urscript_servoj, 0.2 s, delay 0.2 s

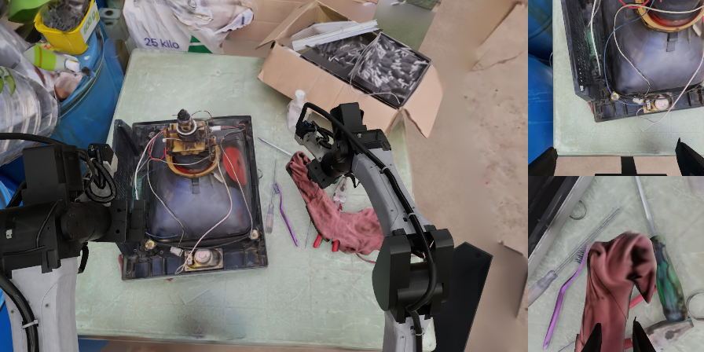R joints 11 126 110 -56 -15 -29, 482 -94 109, 25 31 -92, 68 -73 -6, 22. L joints 13 78 98 -85 6 11, 273 276 309, 44 0 -90, 1 -100 0, 92. Camera 33 20 931, 47 1 -88, 4 -100 1
servoj([0.1844, 2.1939, 1.9151, -0.9801, -0.2546, -0.5074]) # right
rq_move(194) # right
servoj([0.2238, 1.3568, 1.7064, -1.4818, 0.0980, 0.1931]) # left
rq_move(0) # left

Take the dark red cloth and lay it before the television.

servoj([0.0588, 2.0120, 2.1819, -1.3106, -0.4389, -0.6566]) # right
rq_move(255) # right
servoj([0.1029, 1.4162, 1.7821, -1.5116, 0.3671, 0.0380]) # left
rq_move(26) # left
